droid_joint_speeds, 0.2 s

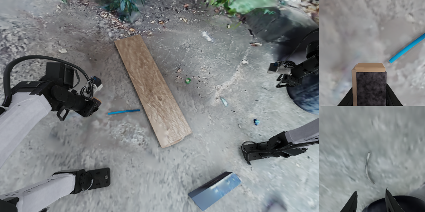R joints -31 112 84 -61 2 -87, 314 -595 71, 2 -4 -100, 83 -55 4, 40. L joints -6 85 56 -50 8 33, 287 349 85, 20 -15 -97, -63 -78 -1, 39. Camera 60 134 632, 33 -12 -93, -15 -99 8

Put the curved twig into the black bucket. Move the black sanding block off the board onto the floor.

[0.00, -0.01, -0.01, 0.00, 0.00, 0.00, 0.57, 0.46, 0.04, -0.10, 0.07, 0.09, 0.44, 0.64]
